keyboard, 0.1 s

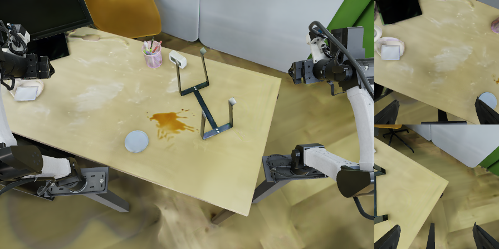R 351 674 498, -11 78 62, 98 -3 21, 86. L -475 648 484, -1 88 48, 100 -1 5, 92. Camera 955, -2 91 42, 100 2 0

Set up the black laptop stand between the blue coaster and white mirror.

R> a9 f5 s6 i1 q1 x1
